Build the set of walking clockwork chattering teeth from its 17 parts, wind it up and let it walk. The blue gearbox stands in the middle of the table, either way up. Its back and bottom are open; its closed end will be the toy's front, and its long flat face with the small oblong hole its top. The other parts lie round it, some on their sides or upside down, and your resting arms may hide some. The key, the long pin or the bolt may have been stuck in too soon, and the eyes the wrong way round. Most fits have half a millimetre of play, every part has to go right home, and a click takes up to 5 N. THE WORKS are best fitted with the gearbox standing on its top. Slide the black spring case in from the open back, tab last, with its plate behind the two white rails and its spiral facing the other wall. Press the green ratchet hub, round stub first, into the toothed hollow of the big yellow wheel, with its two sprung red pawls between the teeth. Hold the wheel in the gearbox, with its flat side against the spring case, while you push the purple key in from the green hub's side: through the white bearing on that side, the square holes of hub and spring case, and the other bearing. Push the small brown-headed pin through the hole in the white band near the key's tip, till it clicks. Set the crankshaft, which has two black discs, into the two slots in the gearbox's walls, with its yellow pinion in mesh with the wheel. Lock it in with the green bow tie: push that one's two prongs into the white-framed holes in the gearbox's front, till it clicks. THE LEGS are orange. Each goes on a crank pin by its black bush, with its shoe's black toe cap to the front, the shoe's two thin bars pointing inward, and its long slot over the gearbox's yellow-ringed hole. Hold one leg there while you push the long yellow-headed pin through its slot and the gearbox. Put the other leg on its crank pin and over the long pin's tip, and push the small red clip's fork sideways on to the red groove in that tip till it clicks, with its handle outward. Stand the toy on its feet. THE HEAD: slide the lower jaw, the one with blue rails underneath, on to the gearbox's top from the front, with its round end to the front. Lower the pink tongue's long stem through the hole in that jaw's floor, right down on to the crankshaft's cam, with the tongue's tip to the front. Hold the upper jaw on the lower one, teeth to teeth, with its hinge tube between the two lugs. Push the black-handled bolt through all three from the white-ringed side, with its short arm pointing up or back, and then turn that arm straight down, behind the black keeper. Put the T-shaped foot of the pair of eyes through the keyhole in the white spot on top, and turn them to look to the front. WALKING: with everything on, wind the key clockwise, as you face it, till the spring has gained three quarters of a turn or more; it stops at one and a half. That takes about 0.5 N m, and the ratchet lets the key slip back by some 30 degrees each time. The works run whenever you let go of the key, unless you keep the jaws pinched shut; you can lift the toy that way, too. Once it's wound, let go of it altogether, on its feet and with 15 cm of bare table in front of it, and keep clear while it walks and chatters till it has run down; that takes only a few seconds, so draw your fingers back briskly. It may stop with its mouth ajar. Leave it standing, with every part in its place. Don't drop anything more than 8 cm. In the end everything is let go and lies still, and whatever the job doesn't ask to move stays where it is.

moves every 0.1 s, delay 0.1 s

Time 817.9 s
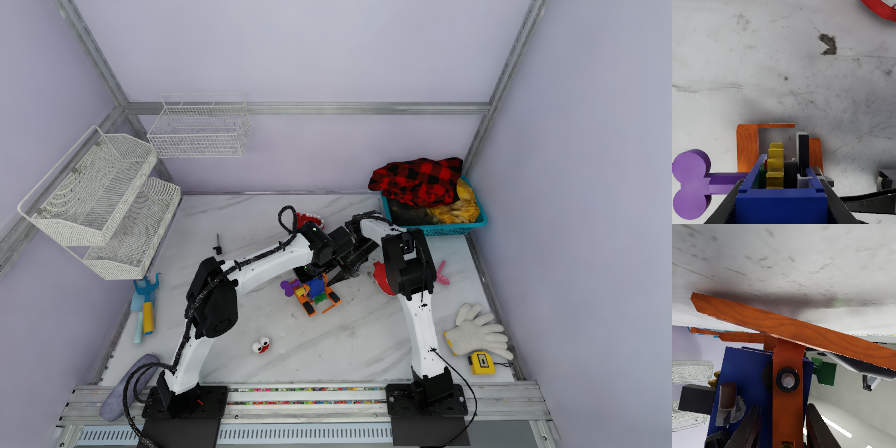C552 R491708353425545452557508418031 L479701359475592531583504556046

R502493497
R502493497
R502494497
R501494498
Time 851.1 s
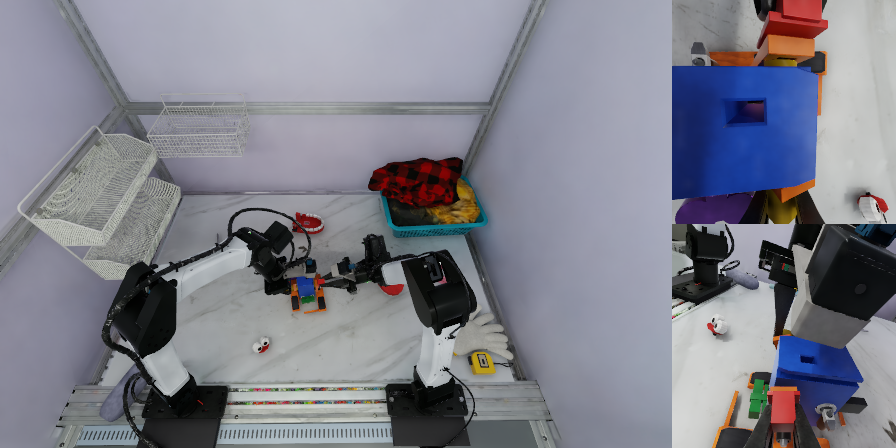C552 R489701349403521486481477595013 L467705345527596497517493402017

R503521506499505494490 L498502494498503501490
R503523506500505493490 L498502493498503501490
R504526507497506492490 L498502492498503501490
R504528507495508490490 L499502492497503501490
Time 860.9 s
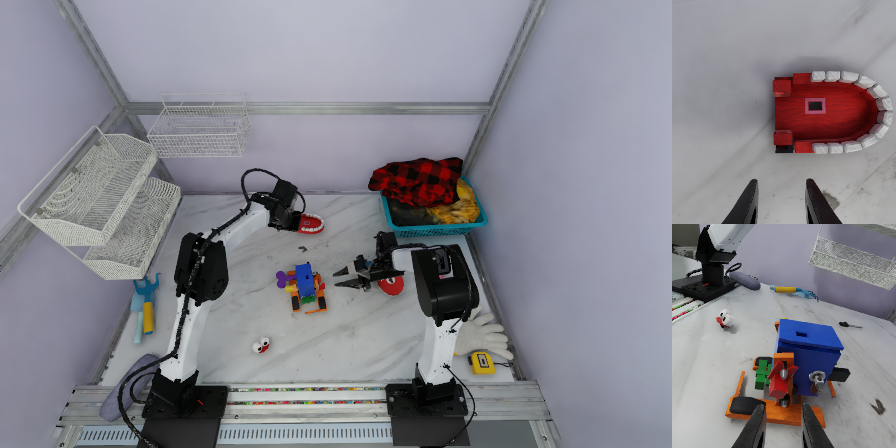C552 R499700350403518485481476595024 L463709410510588546598499481032

L501498507503499500500
L501497504
L501497502
hold
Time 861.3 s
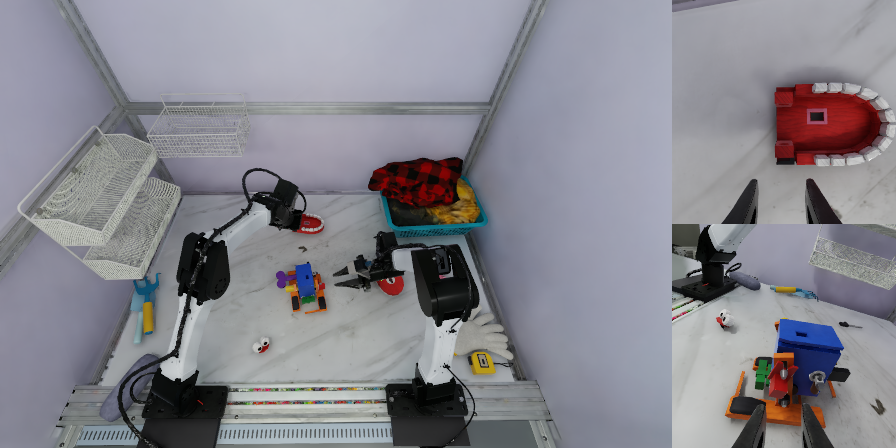C552 R499700350403518485481476595024 L463709412509587548598500481032

hold
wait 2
L502508504
L503514507
L502515507
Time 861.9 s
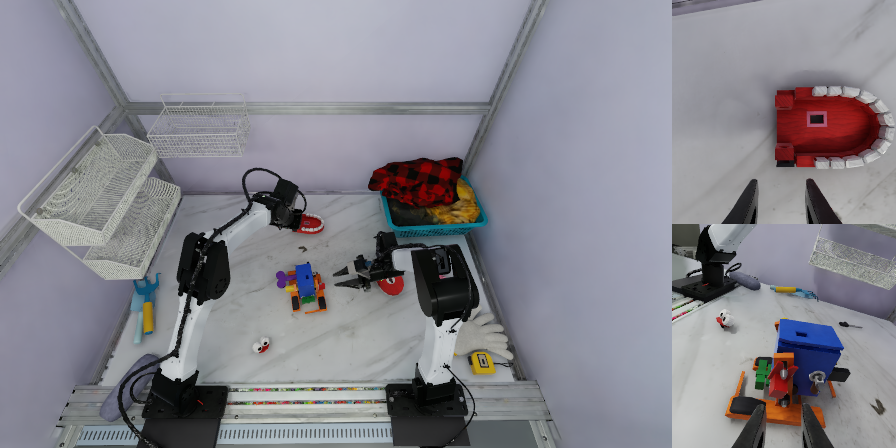C552 R499700350403518485481476595024 L463709413509587549598500482032

L501518505
L501515505
L501511507501500499500
L501509507
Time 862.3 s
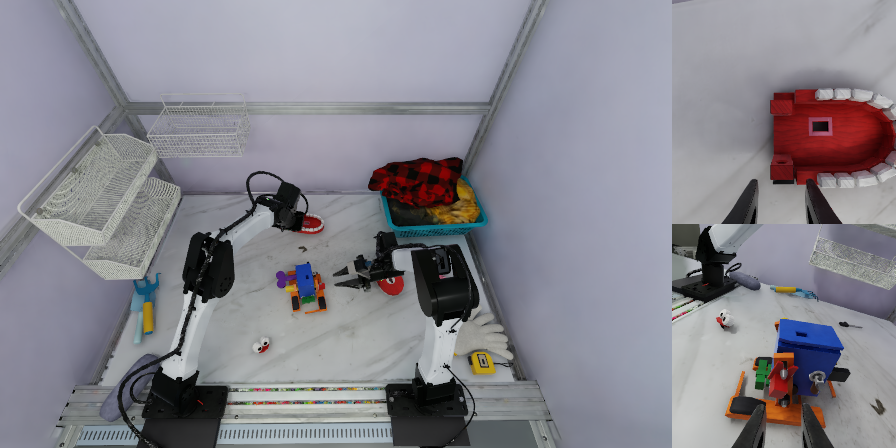C552 R499700350403518485481476595024 L464714415509587548598500482032

L500509506
L500510506
L499510506
L499509505
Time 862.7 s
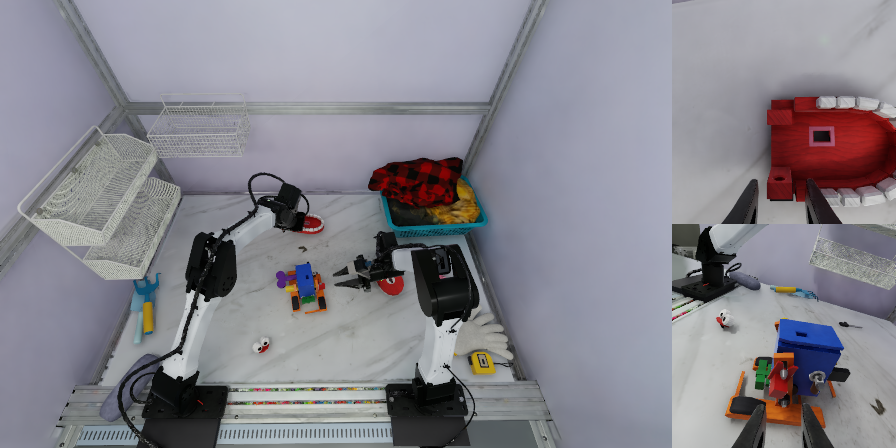C552 R499700350403518485481476595024 L464716417509586549598500482032

L499506503
L499504502
L499502501
L499502501
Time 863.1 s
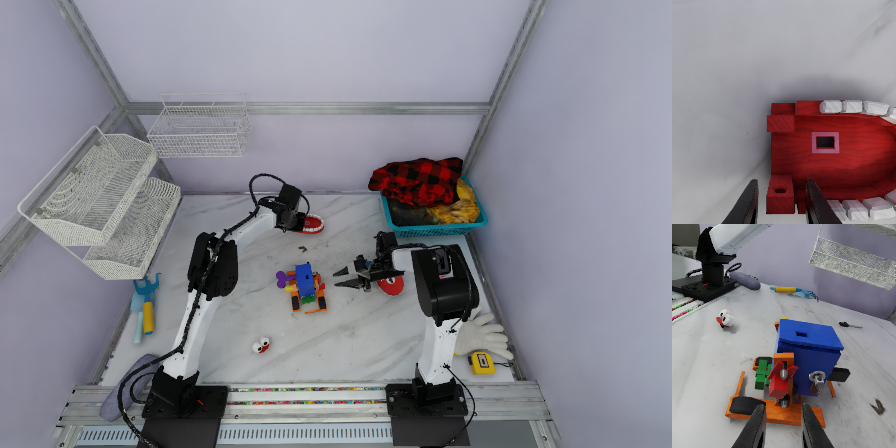C552 R499700350403518485481476595024 L464718418509586549598500482032

L499502500
L499502500
L499503500
L499502500
L500502499
L501502499
L502501499
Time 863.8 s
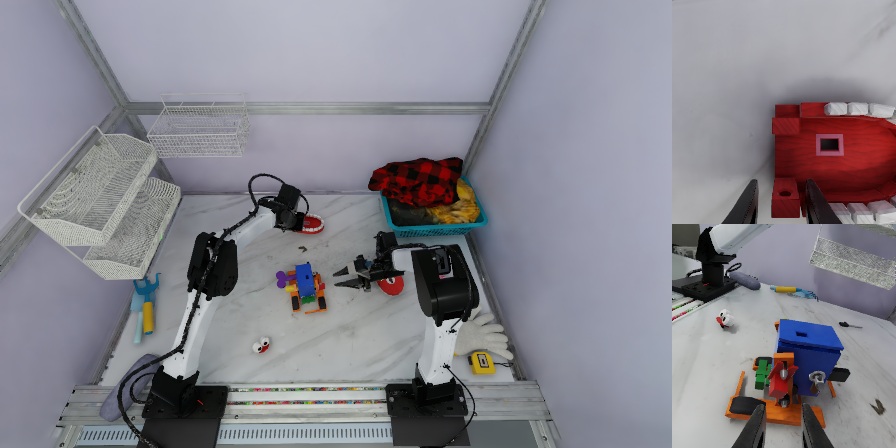C552 R499700350403518485481476595024 L464718418509586549598499483032

L501501499
hold
L501501499500501500468
L500500499500501500468
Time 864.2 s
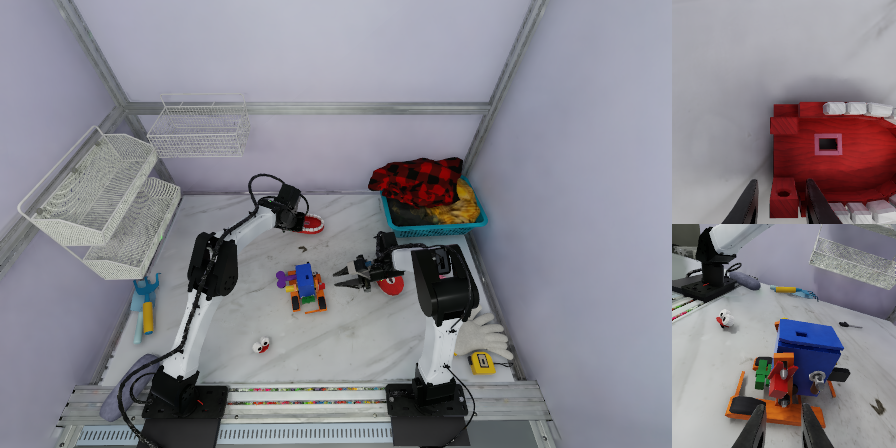C552 R499700350403518485481476595024 L464718418510587549598499482023

L500501499500500500486
L500501499500500500485
L500501499500500500485
hold
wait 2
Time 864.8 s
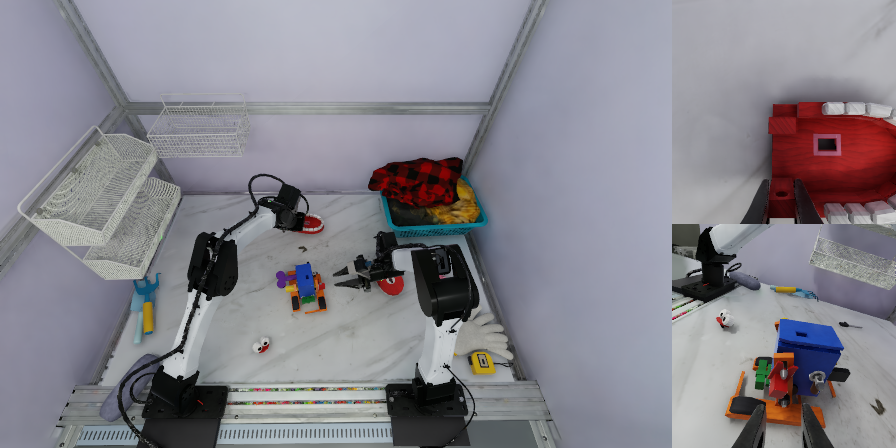C552 R499700350403518485481476595024 L464718418510586549598499482016

hold
hold
L499500498
L499501498
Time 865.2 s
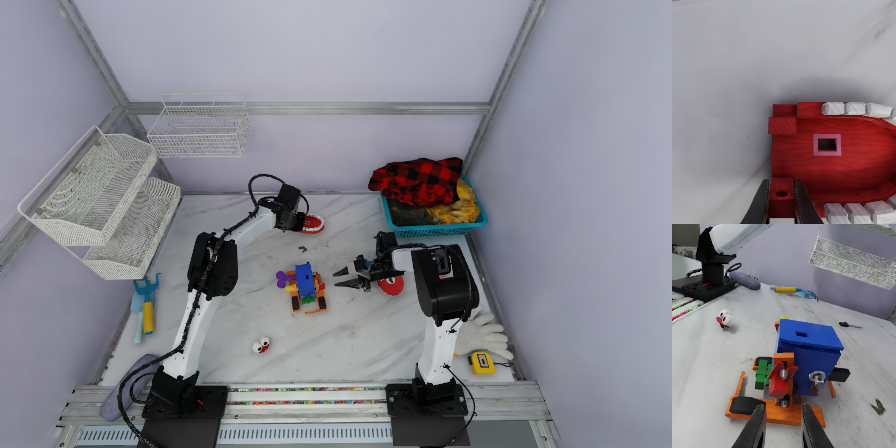C552 R499700350403518485481476595024 L464718418510586550598499482016

L499501498
R503492494498504500540 L499490497
R505484488497509499540 L499480497
R506473485496515498540 L502468491499504501490
R505463492498520497529 L505455484499507501490
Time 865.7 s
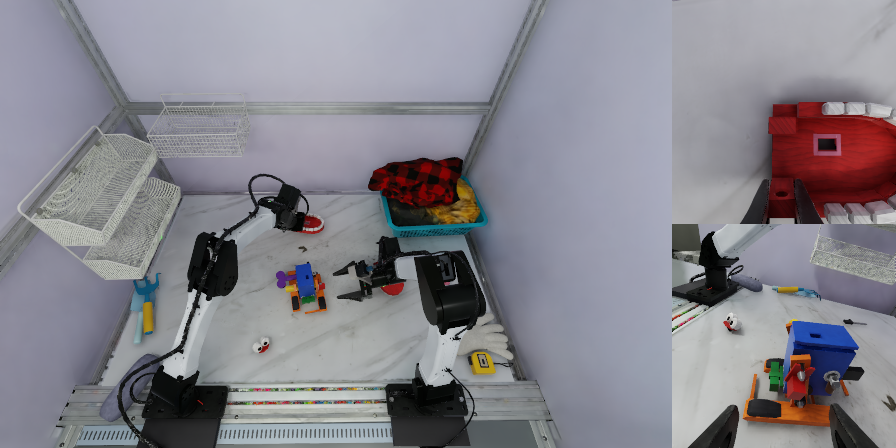C552 R501699344402518488485481597067 L464718418510586549598499482016

R502464501498521497520 L510445477499511501490
R501467506496521498506 L513436472501514500490
R499473508495520498500 L516434472503515499490
R499477506494520498500 L518437468503517498490
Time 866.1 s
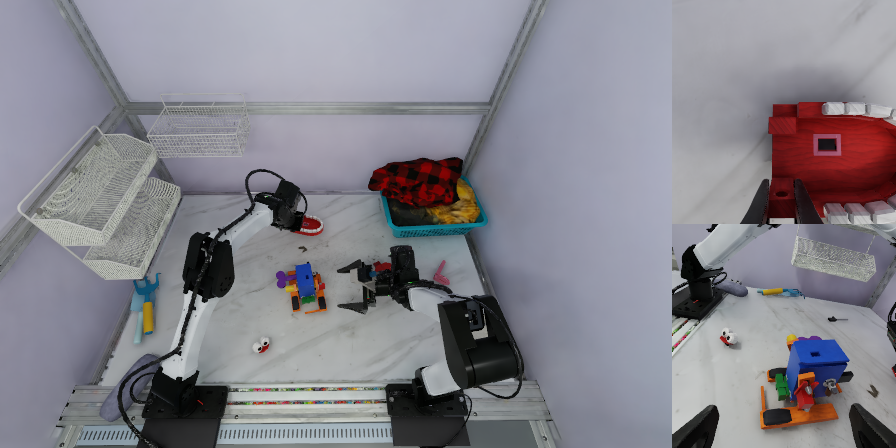C552 R502689339402521504501483599091 L464711412512589545597500474016

R499478504494520498500 L517443466502518499490
R499478504495520498500 L515449463501518499490
R499478504495520498500 L513450461501518499490
R499480505494521497500 L512450460501518499490
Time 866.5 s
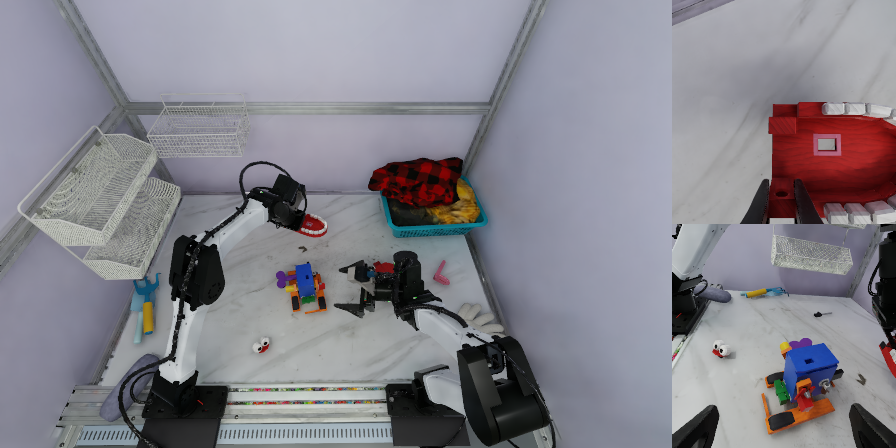C552 R501682336405524518516487598091 L468699403519589543591500459016

R500483504492521497500 L512449459502518499490
R500486505491522497500 L511450458502518498490
R501487507491522497500 L509453456502518498490
R500486508492523497500 L508455455502518498490
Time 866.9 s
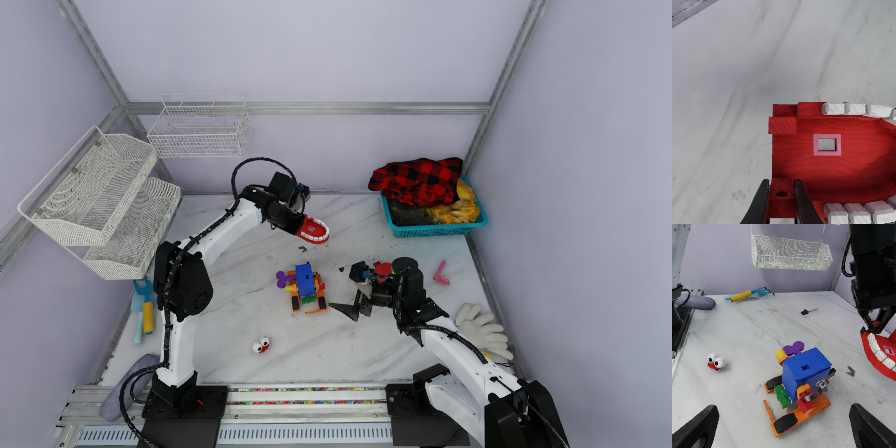C552 R500676333409528531530491595091 L471689392526589538584500445016

R500481510494523498500 L507457454502518498490
R499475512496523498500 L506458453502518498490
R499470514498524499500 L505459453502519498490
R499470515498525499500 L504461452502519497490
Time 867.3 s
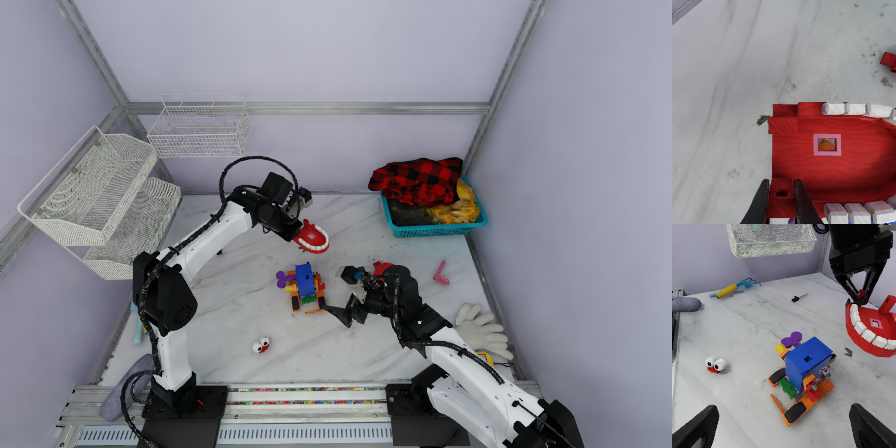C552 R498675331417537541543497590091 L472680380532588534574500433016

R499470515498525500500 L503463451502519497490
R499470516498525501500 L502466451502518497490
R498469517498526501500 L502468453502517497490
R497469518499526501500 L501472458502515497490
